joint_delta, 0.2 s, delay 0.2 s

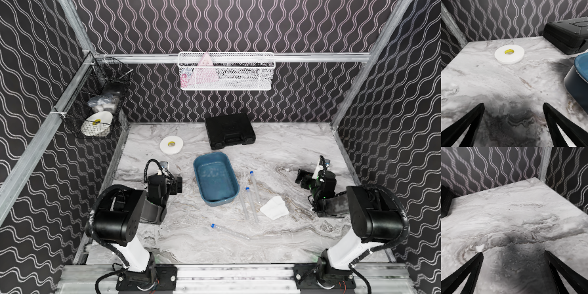R joints -5 97 24 46 5 11, 391 -348 51, 87 -15 -46, -23 -96 -13, 93. L joints -7 97 20 51 -7 0, 383 280 50, 90 1 -43, -1 -100 -6, 93. Camera -120 54 886, 62 0 -78, -1 -100 0

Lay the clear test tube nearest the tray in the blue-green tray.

R564426527363536510441 L505451507453507511448
